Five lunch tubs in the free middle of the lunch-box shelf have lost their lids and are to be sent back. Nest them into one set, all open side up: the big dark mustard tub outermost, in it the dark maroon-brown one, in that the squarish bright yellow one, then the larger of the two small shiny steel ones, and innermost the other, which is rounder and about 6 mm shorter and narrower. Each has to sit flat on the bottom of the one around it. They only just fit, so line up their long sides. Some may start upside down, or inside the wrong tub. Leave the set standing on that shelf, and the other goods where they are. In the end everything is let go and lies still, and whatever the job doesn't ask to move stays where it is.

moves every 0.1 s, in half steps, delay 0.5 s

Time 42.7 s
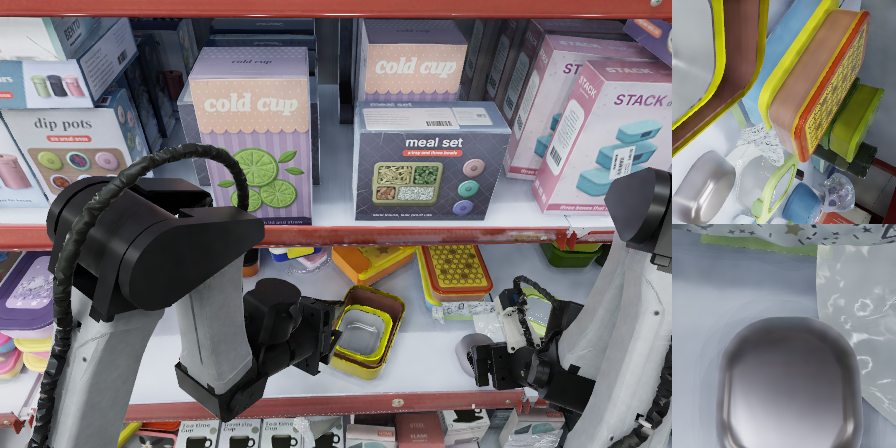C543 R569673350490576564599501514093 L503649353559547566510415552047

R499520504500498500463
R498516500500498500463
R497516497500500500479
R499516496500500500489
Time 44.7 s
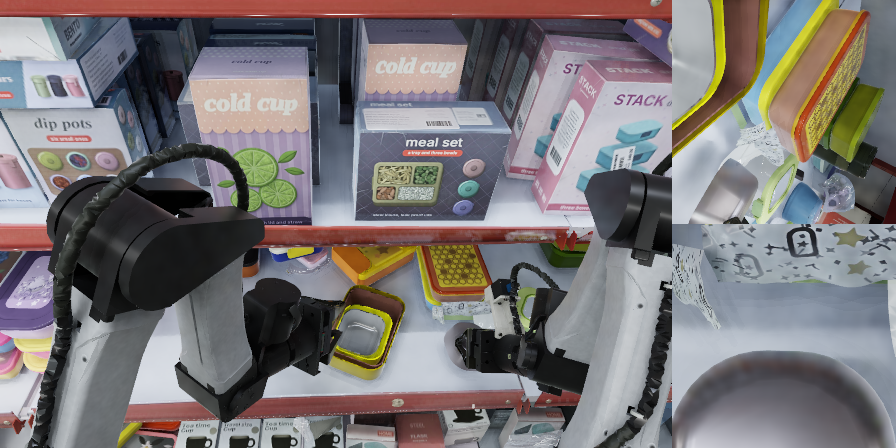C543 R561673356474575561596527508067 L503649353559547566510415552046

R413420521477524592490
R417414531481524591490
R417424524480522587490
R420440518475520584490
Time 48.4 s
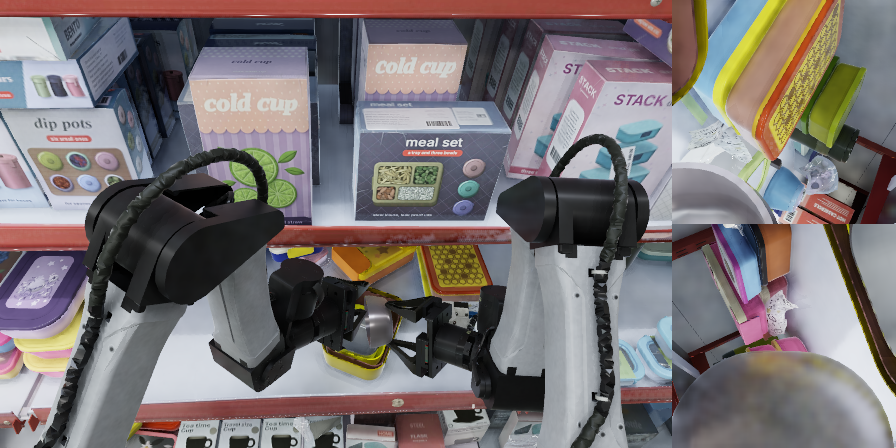C543 R523656355423533555506589455067 L514648364566541563508413548046

L502496501499500496495
L503496503
L503496503
L503496503
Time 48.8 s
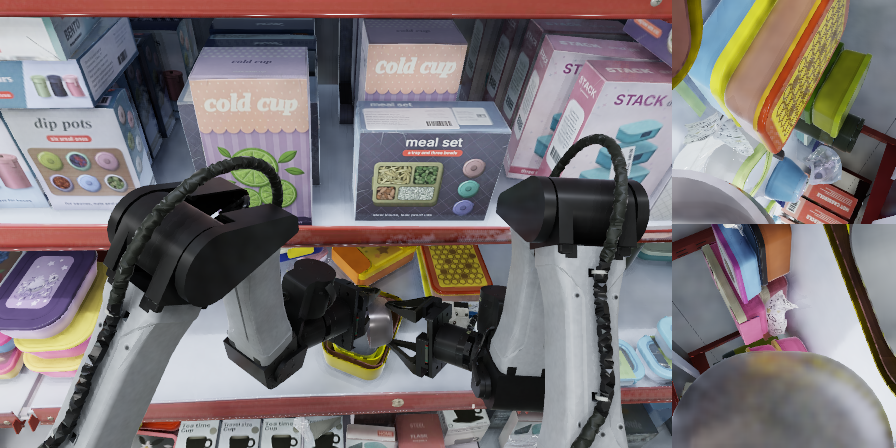C543 R523656355423533555506589454067 L519650364568541561509413548016

L503494503
L503494503
L502494501
L502494501
L502494501
L502494501
L504494501
L504494499
L504494499
L502494501
L502494501
L502494501
L502494500
L502494500
L502494500
L502494500
L502496500
L502496500
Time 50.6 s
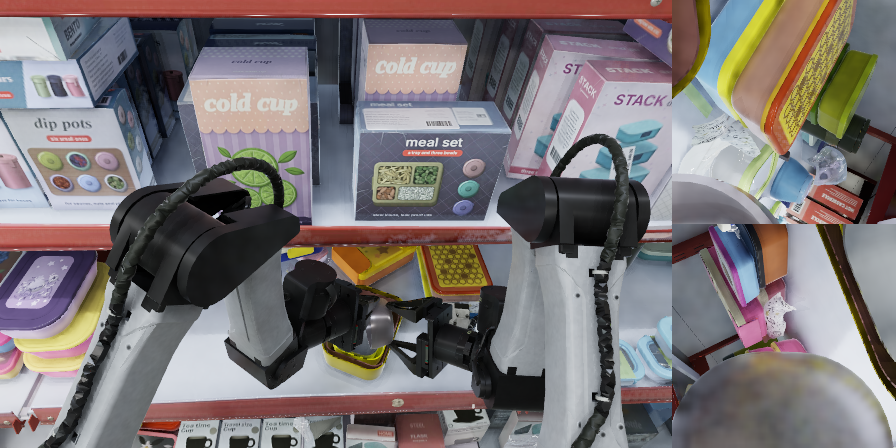C543 R523656355423534555505588453067 L519651364568541561509413548004

L502496500
L502496500
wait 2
R500502498500498500528
R500500500500498500528
R501508494492500502519 L502500500503502505497
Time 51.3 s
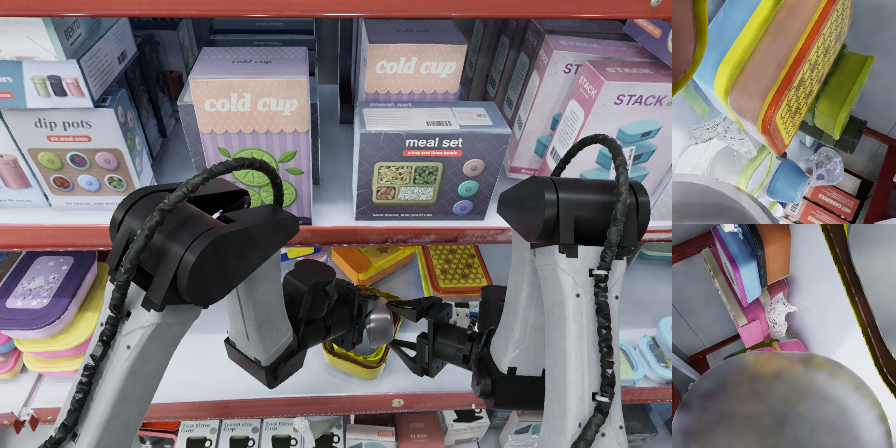C543 R523656355423533555506589454067 L518651364568541561509413548004

R504518491483502504500 L495506503509500512497
R523522478478502503500 L472512495512502524497
R543524465474500502500 L453518485512506532497
R567524455474500494491 L443528462510514557497
R582518447476500485491 L442530446511520578497
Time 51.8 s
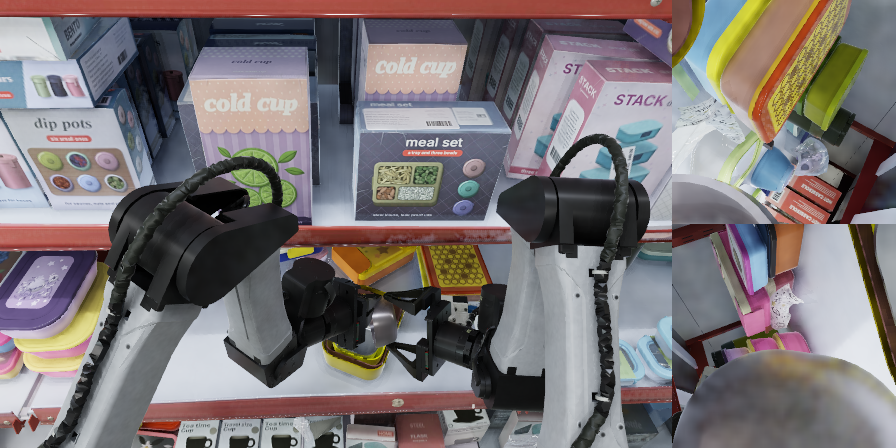C543 R522654355422531554509592461092 L520650363570539559503415553004

R581506445482494476477 L452528440510530592497
R577502438485488471482 L457536432509538603497
R571498454488492474484 L462556427502546609497
R568494473490498478493 L459566432498550610497
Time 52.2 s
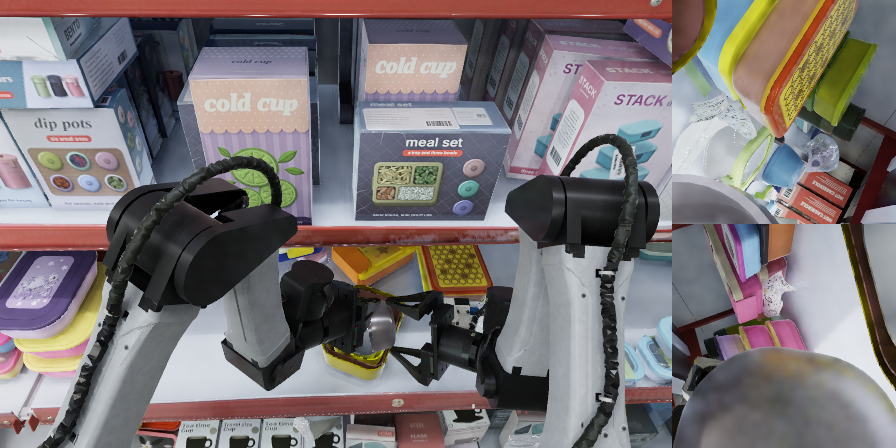C543 R525655353420532552511592462091 L518651361570542558509415552004

R541502474485500489500 L455566449498554610497
R516512471479502499500 L449562461499556607497
R501518471474504504500 L451552477505558606497
R500516475473506507500 L451552485509560605497
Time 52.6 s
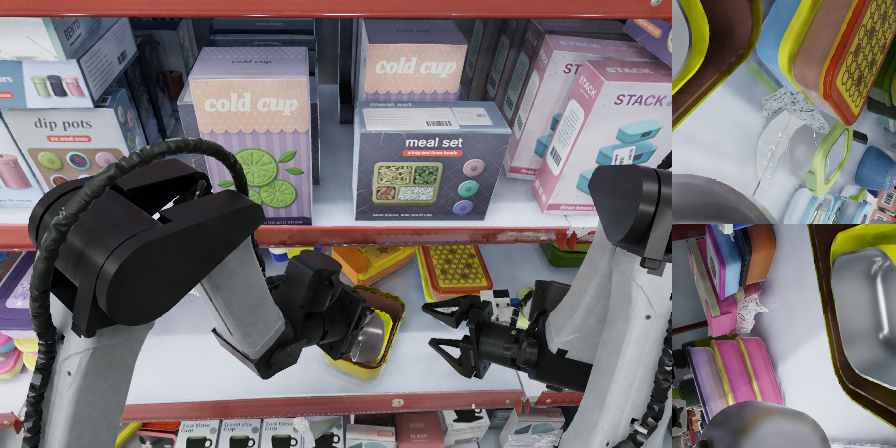C543 R539651351426540554527591469066 L516649354561560552542420543004

R501514479475508508500 L454554497519562604497
R504512483475510508500 L456552507527562602497
R503510487479508505500 L471532534545562590497
R503508489481508505500 L487518557558562576497
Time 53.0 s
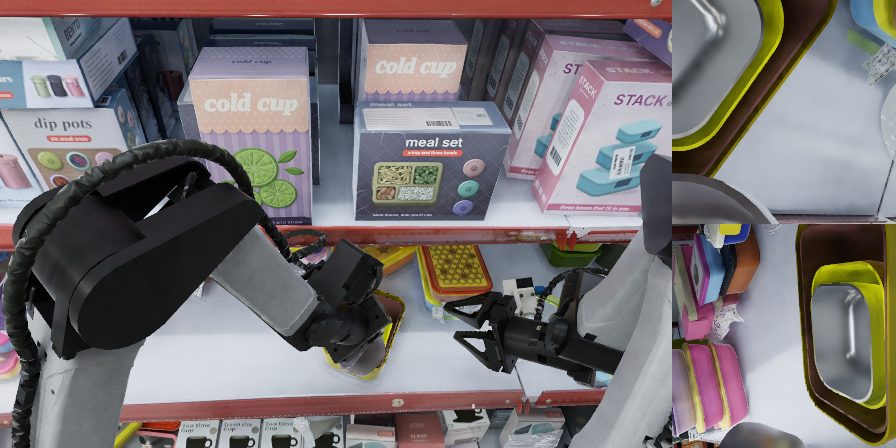C543 R546649351428544554536590475061 L518653349544580541578443527004

R502506493486506503500 L494514578572558559497
R503504497492504502500 L504512592580554540497
L486532576565540531497
L463552552546526530497
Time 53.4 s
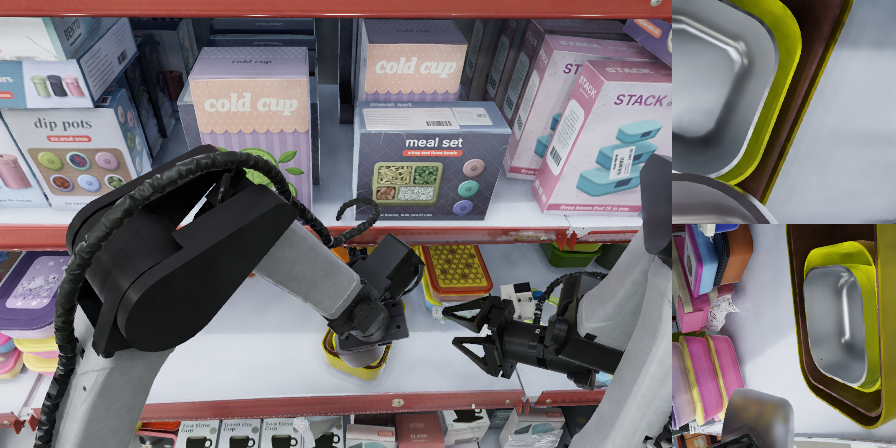C543 R546650349428545552535589471061 L520657351524588542597474499004

L456544531529512526497
L458526523520506524497
L467508518515502519497
L470506513511502520497
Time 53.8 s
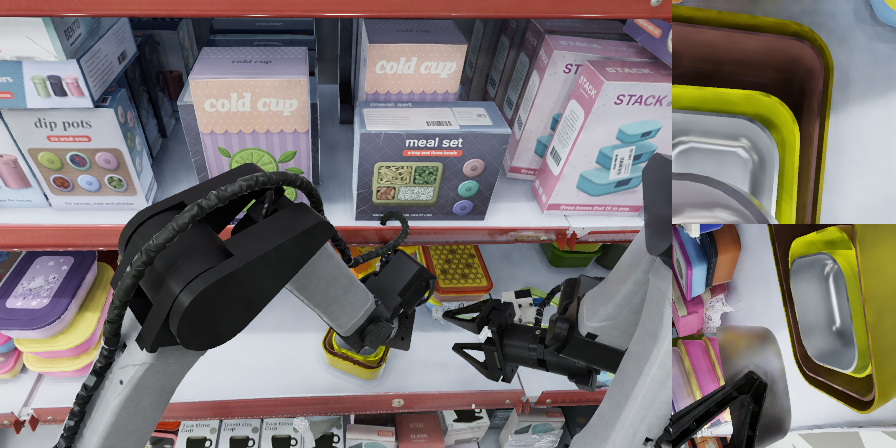C543 R546651347428548551533587464061 L523661359522577560595497470004

L466514506507500521497
L464518505505500521497
L466518502503498520497
L473518498499500515497
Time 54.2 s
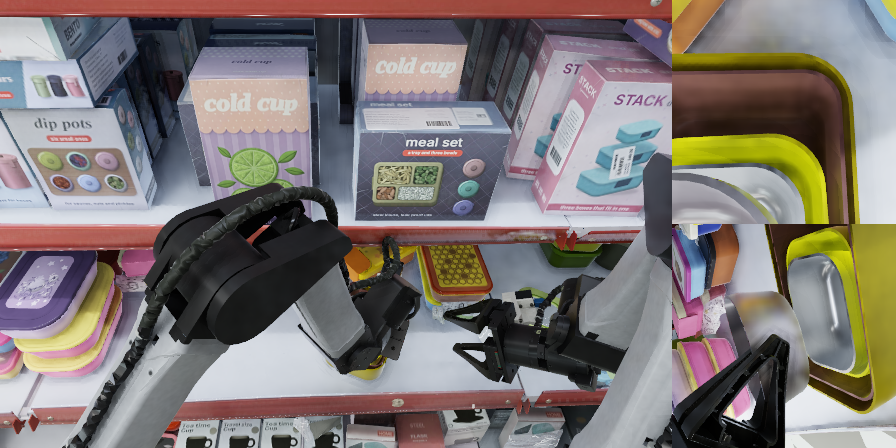C543 R546651348428548551533587463061 L522666363525570568592504462004

L483512498498500511497
L493508496498500507497
L497506495
L499506496
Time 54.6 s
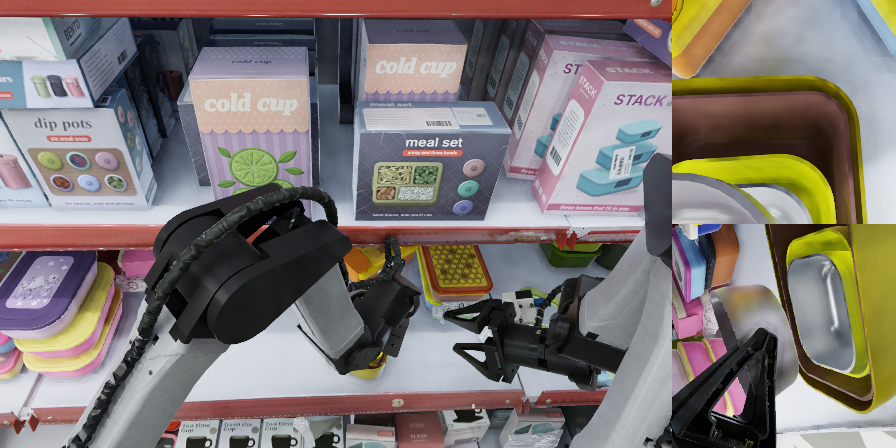C543 R546651348428548551533587463061 L521665364523567570592509462004

L501504496
L503502497
L504498499
L506498501
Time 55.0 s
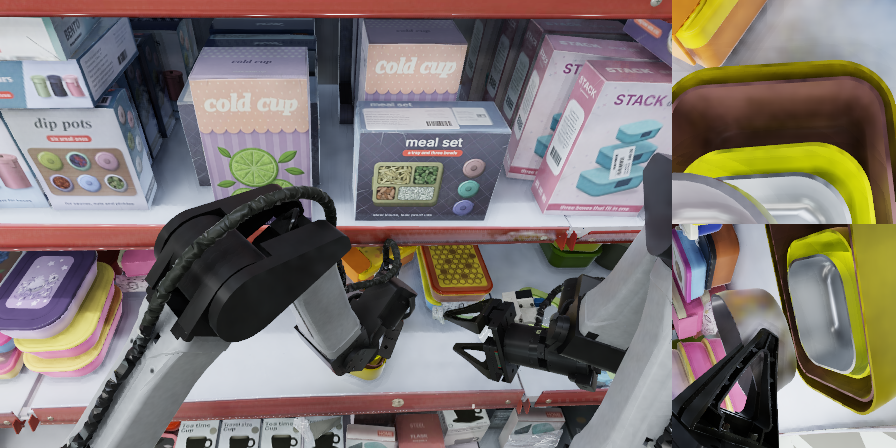C543 R546651348428548551533587464061 L518666365519568571592514462004

L506496501
L506496501
L507496502
L505496503
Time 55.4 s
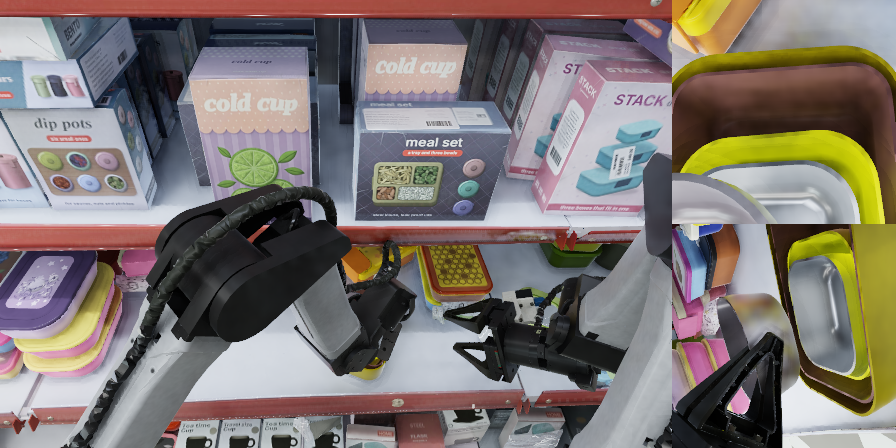C543 R546651348429548551533587464061 L518667364518569570591515462004

L505496503
L502498501
hold
L513506501
L523514503
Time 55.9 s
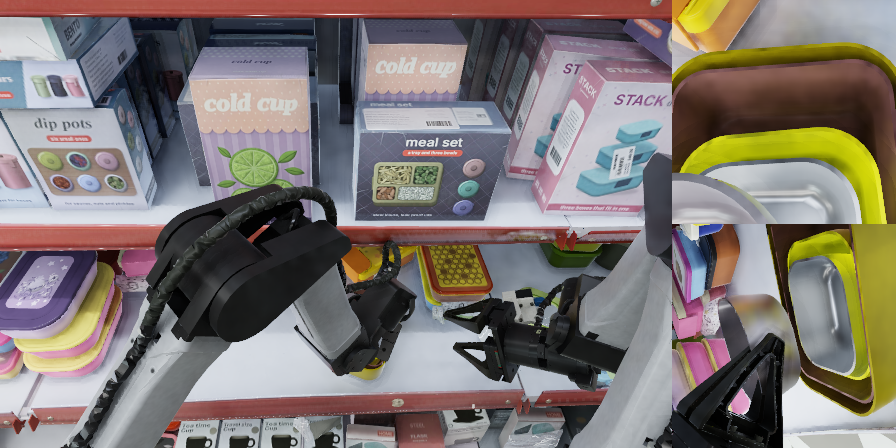C543 R546651348429548551533587464061 L518667364518569570591515462004

L530518505
L529520501
L520522499
L511526502502498500497
L500542500
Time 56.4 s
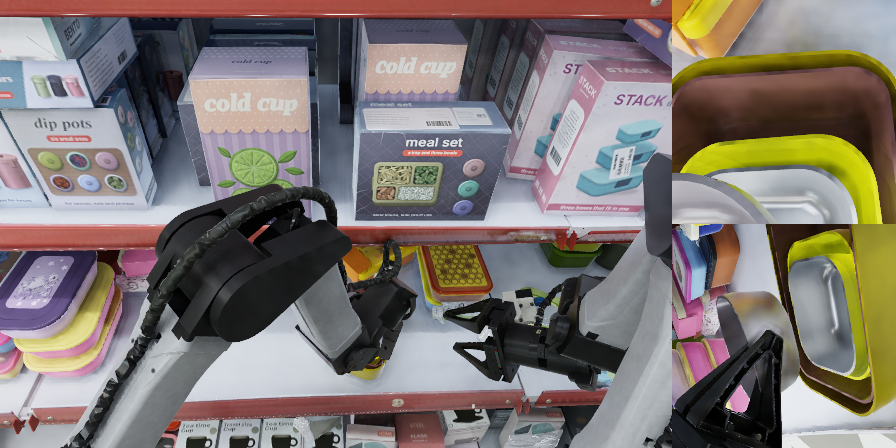C543 R546651348429548551533587464061 L519667365518569570592514463004

L496556499
L496548501502498501497
L500532502
L503506505
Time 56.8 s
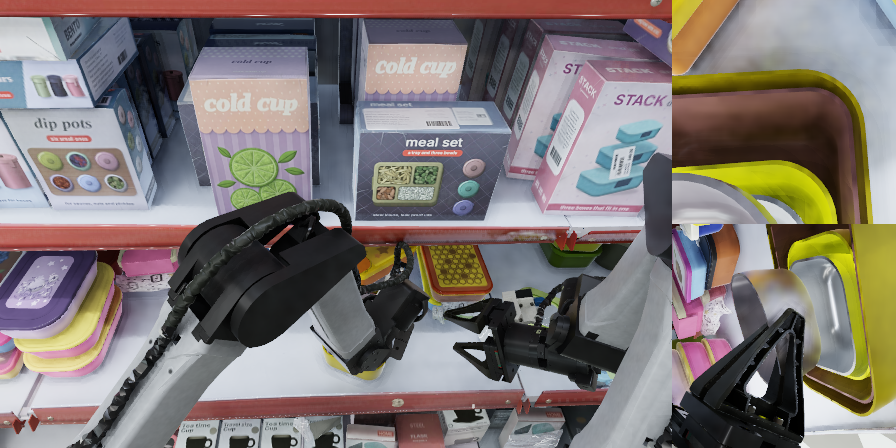C543 R546651348429548551533587464061 L524670366520569570592513462004

L508494508505500497497
L505494505
L505494505
L503496503
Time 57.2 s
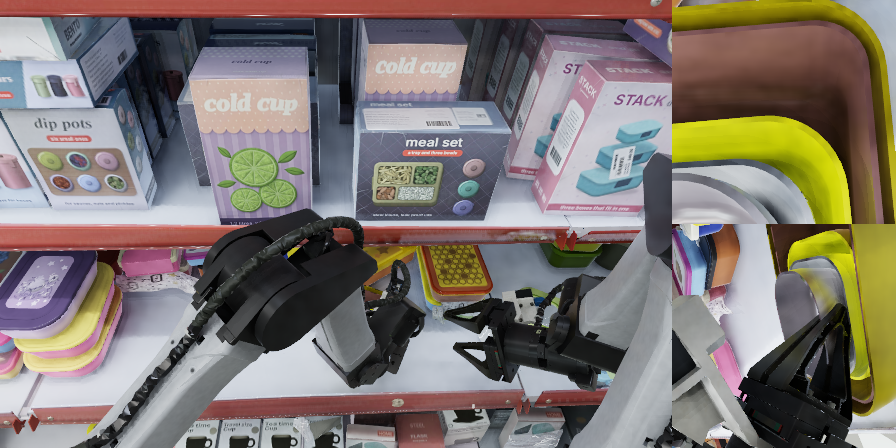C543 R546651348429548551533587464061 L522680364517571568591514462004

L503496503
L503496503
hold
L500498500502500500514
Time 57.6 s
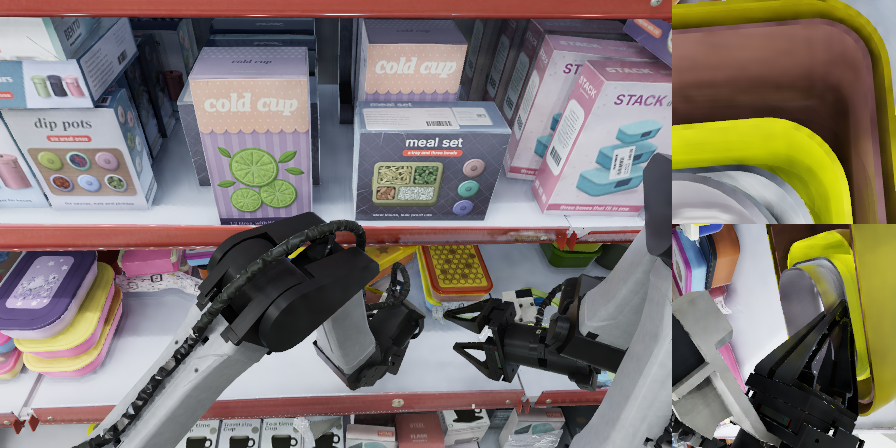C543 R546651348429548551533587464061 L522680365518570569592514462004

L498500499500500502508
L496488491499500502506
L494480483
L492456469497498503506
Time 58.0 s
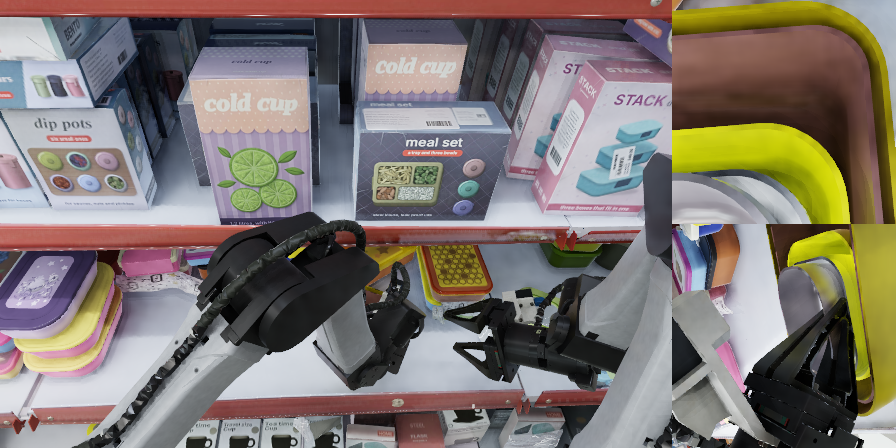C543 R546651348429548551533587464061 L523680365518570570592514463004

L490430461497498503506
L494416452499496502523
L496414450498496500520
L491424438497496503529
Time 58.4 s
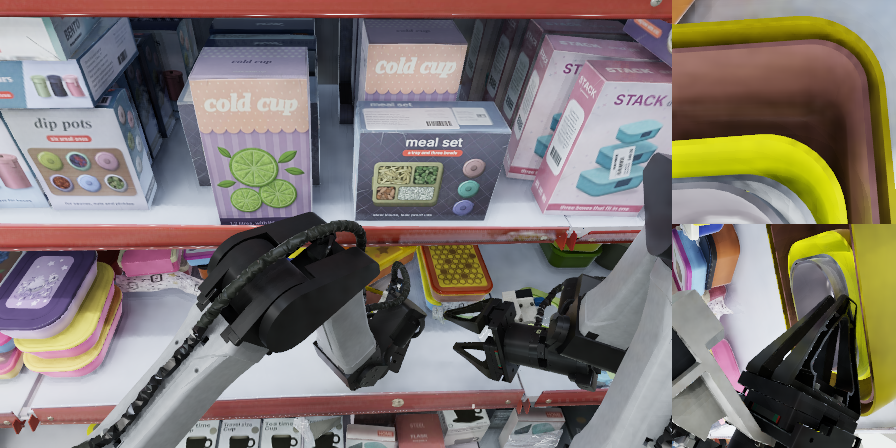C543 R546651348428548551533587464061 L523679366518569571592514463012

L483434430495496505519
L484440436495496503515
L490442443497498503505
L487462464
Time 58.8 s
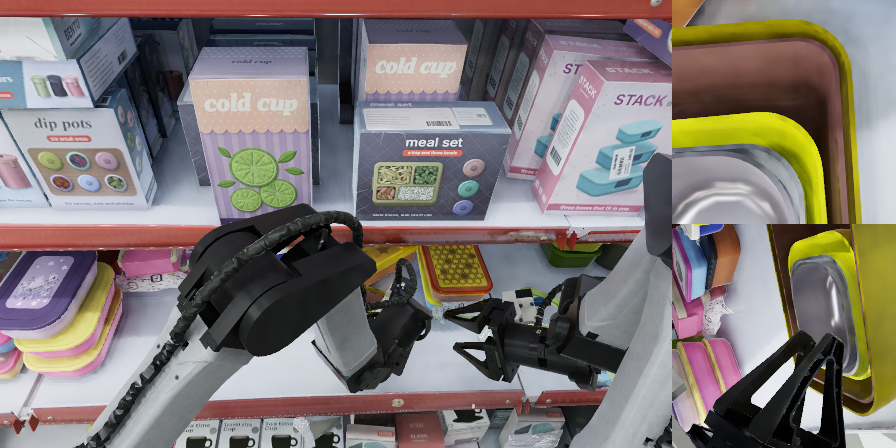C543 R546650348428548551533587464061 L524671360519568571592514462031

L483480480497496503500
L479496489495496505500
L477500489495496505500
L479498491495496505500
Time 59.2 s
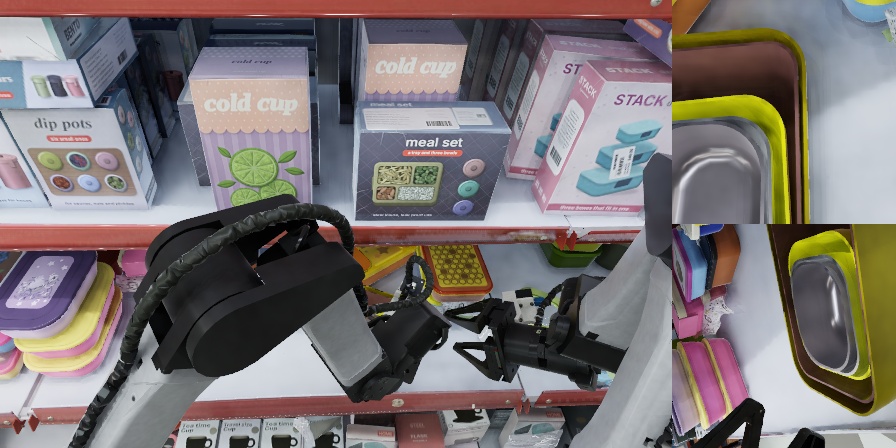C543 R546650348428548551533587464061 L525660351520568571591514462058

L480498493497498505500
L484496494
L493492498
L500494500
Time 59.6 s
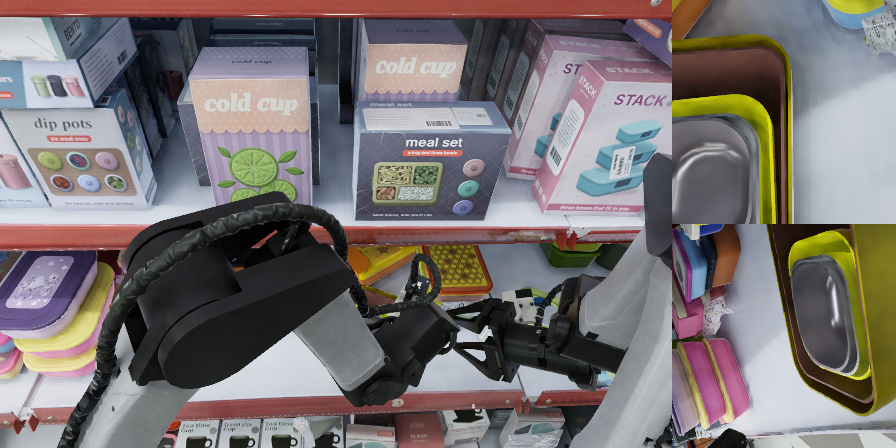C543 R546650348428548551533587464061 L526656348520567571591513461060

hold
hold
hold
hold
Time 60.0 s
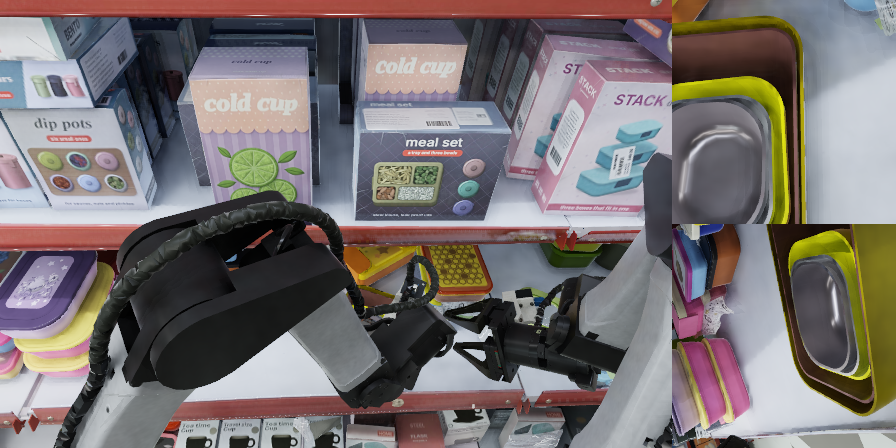C543 R546650348428548551533587464061 L524657347518569570591514462060

hold
hold
hold
hold
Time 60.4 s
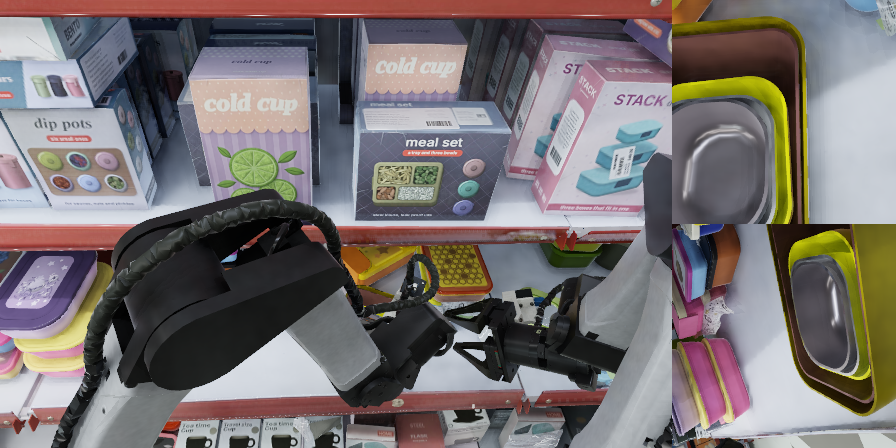C543 R546650348428548551533587464061 L523656347518569570591515462060

hold
hold
hold
hold
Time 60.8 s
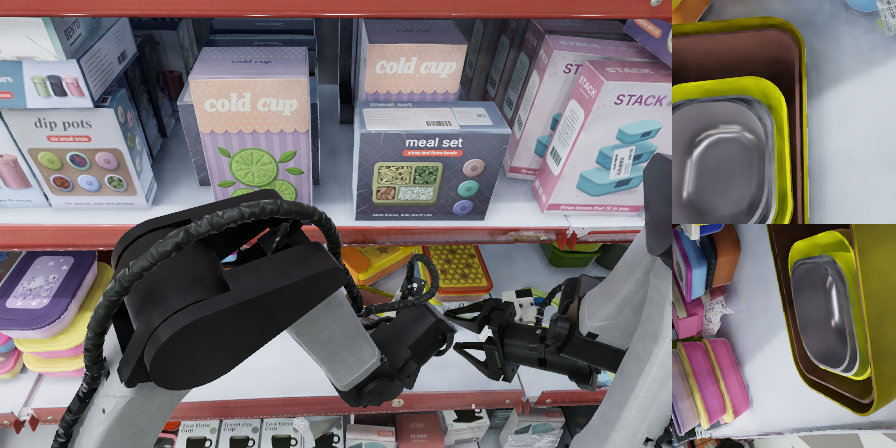C543 R546650348428548551533587464061 L523656347518569570591515462060

hold
